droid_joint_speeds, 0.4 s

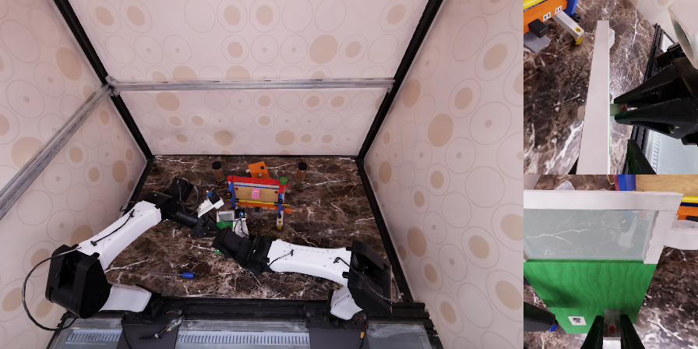R joints 71 88 62 -27 28 53, 203 37 154, 62 34 -71, 23 -94 -26, 14. L joints -20 81 60 -54 50 29, 221 91 178, -9 -79 -61, -79 -32 52, 31. Camera -121 -72 885, 64 2 -77, 2 -100 -1

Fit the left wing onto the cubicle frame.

[0.00, 0.00, 0.00, 0.00, 0.00, 0.00, 1.00, -0.03, 0.00, -0.04, 0.07, -0.01, -0.05, 0.67]
